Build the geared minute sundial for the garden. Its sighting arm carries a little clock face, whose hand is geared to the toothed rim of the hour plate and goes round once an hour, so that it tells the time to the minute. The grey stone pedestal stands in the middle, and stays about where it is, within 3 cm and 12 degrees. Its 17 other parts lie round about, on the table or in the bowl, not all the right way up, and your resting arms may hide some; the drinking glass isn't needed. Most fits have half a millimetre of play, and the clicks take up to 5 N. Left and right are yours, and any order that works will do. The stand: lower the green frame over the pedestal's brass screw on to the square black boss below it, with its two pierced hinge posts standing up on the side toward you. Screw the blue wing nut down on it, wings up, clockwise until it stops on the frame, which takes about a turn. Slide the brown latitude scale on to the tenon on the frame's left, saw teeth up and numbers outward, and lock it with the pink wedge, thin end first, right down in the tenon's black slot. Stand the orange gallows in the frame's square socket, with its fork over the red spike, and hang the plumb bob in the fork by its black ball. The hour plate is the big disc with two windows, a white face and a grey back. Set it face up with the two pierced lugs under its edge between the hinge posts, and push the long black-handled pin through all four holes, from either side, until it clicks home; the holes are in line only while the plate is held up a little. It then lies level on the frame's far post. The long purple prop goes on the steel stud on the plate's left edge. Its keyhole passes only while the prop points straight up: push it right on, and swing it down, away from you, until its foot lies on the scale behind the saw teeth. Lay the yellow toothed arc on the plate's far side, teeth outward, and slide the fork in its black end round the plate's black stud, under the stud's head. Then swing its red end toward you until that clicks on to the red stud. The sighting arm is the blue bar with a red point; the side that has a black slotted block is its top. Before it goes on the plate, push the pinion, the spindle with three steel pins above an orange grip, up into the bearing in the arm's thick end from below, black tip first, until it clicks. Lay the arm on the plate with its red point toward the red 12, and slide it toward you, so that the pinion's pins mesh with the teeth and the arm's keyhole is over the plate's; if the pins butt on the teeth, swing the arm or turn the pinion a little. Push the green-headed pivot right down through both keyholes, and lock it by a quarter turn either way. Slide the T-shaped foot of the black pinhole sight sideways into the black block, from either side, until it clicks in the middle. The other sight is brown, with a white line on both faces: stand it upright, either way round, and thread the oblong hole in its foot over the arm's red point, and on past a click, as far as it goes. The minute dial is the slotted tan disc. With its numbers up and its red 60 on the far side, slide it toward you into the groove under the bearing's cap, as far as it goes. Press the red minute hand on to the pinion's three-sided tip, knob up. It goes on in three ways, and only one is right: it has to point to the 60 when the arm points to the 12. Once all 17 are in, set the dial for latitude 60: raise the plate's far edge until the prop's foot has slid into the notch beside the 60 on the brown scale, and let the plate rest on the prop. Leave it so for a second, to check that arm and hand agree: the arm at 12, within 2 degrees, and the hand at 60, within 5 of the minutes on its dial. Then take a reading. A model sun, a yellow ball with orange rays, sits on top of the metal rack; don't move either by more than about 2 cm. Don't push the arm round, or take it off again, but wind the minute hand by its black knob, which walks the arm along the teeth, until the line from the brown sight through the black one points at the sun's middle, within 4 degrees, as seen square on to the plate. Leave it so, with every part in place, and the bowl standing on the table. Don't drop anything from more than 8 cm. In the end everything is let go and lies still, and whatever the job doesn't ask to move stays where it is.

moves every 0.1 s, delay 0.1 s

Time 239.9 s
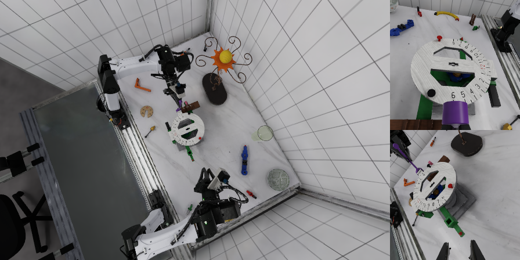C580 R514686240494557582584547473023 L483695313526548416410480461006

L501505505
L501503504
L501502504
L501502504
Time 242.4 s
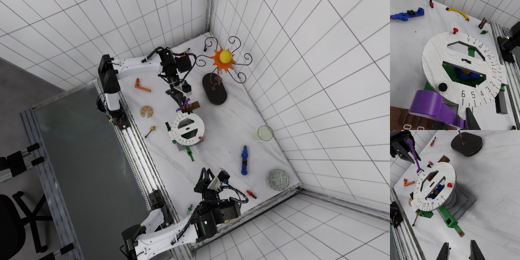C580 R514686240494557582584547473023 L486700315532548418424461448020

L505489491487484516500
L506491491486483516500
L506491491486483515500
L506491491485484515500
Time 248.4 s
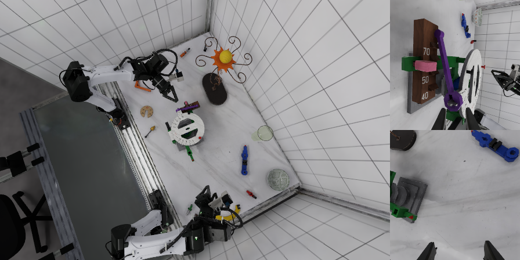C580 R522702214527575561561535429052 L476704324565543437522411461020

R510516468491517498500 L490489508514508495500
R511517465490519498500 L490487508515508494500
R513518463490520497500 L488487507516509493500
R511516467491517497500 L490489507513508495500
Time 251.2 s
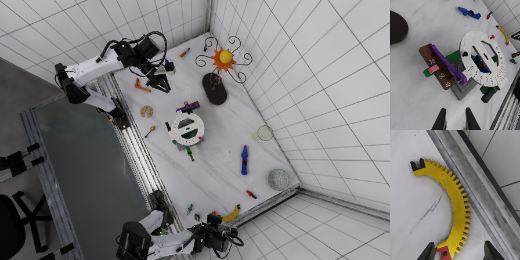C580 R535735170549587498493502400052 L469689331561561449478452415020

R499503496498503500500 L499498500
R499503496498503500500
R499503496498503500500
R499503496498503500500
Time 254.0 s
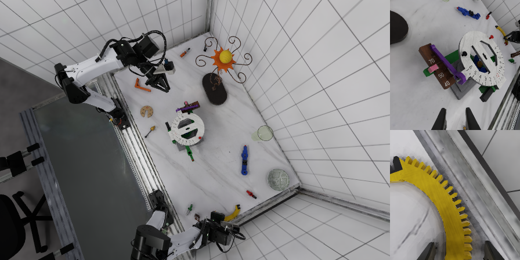C580 R540746168549587495489500401052 L468688331561561449478451415020

R502498500
R502498500
R502498500
R502498500
R502498500
R502498499
R502498499
R502498499
R502498499
R502498499
R502498499
R501499500
hold
R499500500500500500460
R499500500500500500460
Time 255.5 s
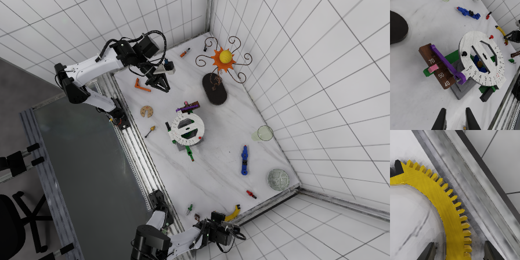C580 R541745168549587494489500401032 L468688331561561449478451415020

R499500500500500500468
R499500500500500500475
R499500500500500500475
R499500500500500500475
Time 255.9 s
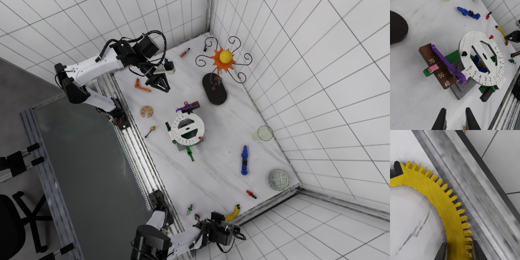C580 R540745168549587495489500401026 L468688331561561449478451415020

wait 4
R496486501501499502490
R493472502501499504490
R491457513501493504490
R492446524501487501490
R490445537501481500490
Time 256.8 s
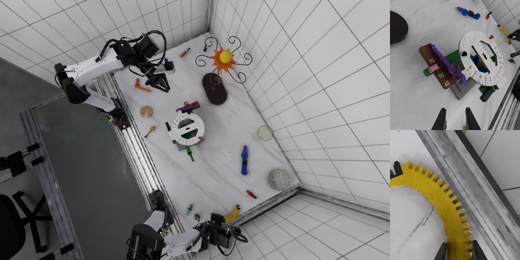C580 R539735170548588496492500400026 L468688331561561449478451415020

R487449547501476500490
R486456552501474501490
R486460552501473501490
R487463552501473500490
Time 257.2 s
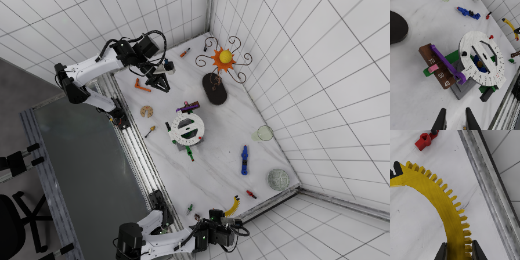C580 R537720185548587507516499401026 L468688331561561449478451415020

R487464551501473500490
R488469550501474500490
R489473548501475501490
R491481536501481501490
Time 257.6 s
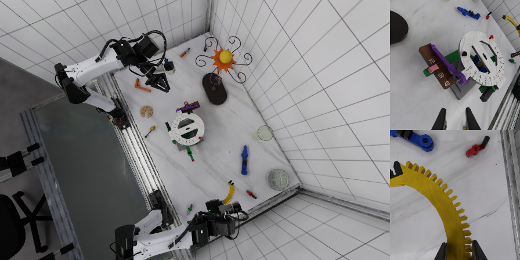C580 R535711200545587519541499409026 L468688331561561449478451415020

R491483535502481501490
R491484537502481501490
R493484535502482501490
R493482539502480500490
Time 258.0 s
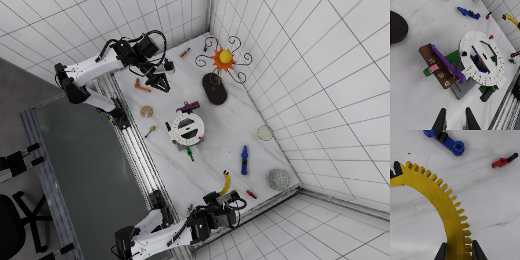C580 R532707211540588527556500417026 L468688331561561449478451415020

R493482540502480500490
R493485535502482500490
R492485538502480500490
R491485539502479500490
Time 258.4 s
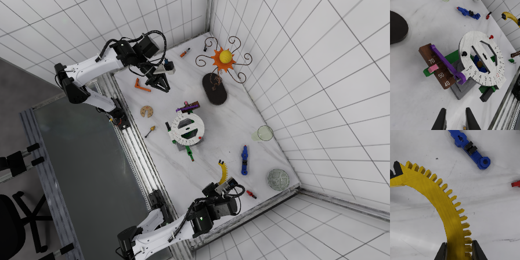C580 R531702221535588534570500428026 L468688331561561449478451415020

R492486535502482500490
R490486538502480500490
R489486539502479500490
R491488535502481500490
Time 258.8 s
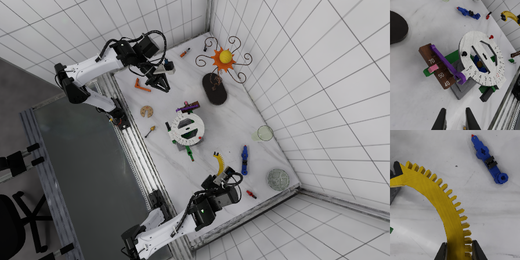C580 R529699232528588539581499442026 L468688331561561449478451415020

R490489538503480500490
R489489539502479501490
R490490535502481501490
R489491538503480501490
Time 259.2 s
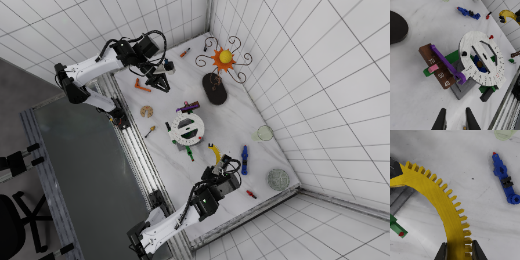C580 R527696245520587544591499460026 L468688331561561449478451415020

R487492539502478501490
R488493534502481501490
R487494538502479502490
R485495538502478502490
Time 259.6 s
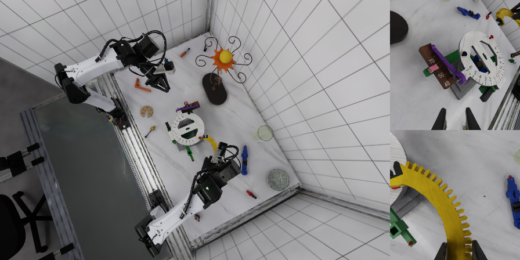C580 R525695254513587547597499474026 L468688331561561449478451415020

R488495533502482502490
R486497536503480502490
R486498538503479501490
R489497536503481501490
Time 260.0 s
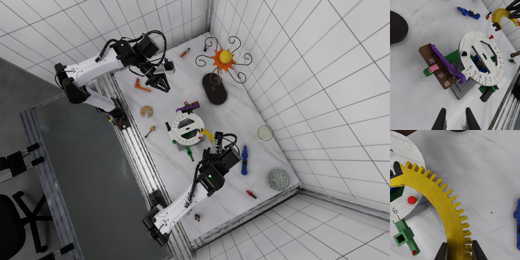C580 R524694265506587549600499491026 L468688331561561449478451415020

R486504538502480502490
R484510537501480503490
R485510532501482504490
R487511530502484503490
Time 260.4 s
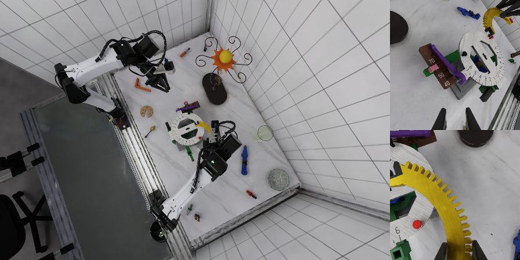C580 R522696277498587549600498508026 L468688331561561449478451415020

R491509526503488501490
R493506524504490500490
R494504522505491500490
R496505517504494501490
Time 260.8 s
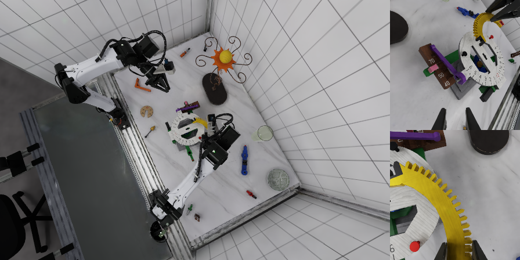C580 R521700283494587548599498517026 L468688331561561449478451415020

R497507512502497501490
R497508509501499502490
R496509508500500502490
R497510506
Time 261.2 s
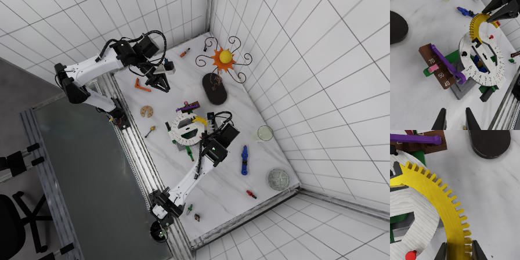C580 R521701285494587549598497518026 L468688331561561449478451415020

R496512506499499503490
R494514507499499504490
R493514507499499504490
R494511507500499503490
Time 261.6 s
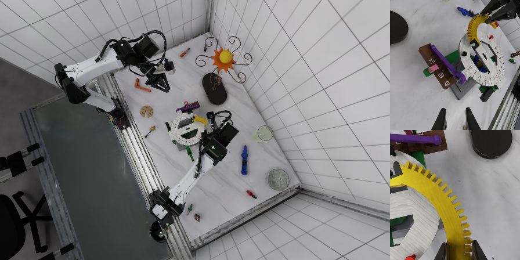C580 R520702286493587548598498518026 L468688331561561449478451415020

R495509505500499503490
R497507504
R497507504
R497506504
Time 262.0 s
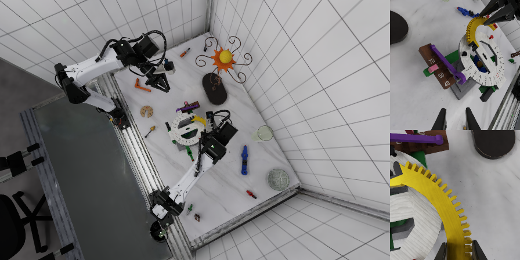C580 R520703286493588548598498518026 L468688331561561449478451415020

R497507504
R497506504
R497506504
R497507504
R497506504
R497506504
R497506504
R497506504
R497506504
R497506504
R497506504
R497505504
R497503503
R497500503
R497498502
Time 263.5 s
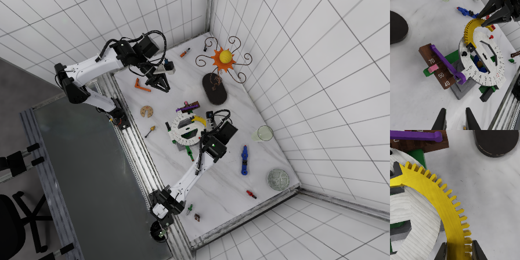C580 R520705286492588547598499518026 L468688331561561449478451415020

R497499502
R497499502
R496499502
R497499502
R496499502
R496499501
R497499501
R496499501
R496499501
R496499501
R496499501
R496499501
R496499501
R497499501
R498498501
R499498500
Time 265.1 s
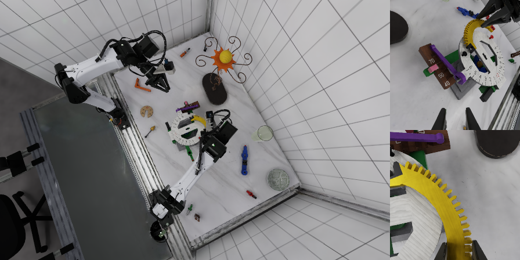C580 R519705287491587548598500519026 L468688331561561449478451415020

R499498500
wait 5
R500498500
R500498500
R500498500
R500498500
R500498500
R500498500
hold
hold
hold
hold
R500500501
R500502503
R499503504
R499505504500501500490
R498508504
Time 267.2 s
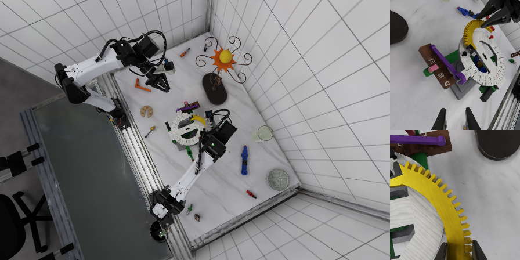C580 R518705288490587548598500519026 L468688331561561449478451415020

R498509503499501501490
R499506502
R501502502
R502500503500501499490
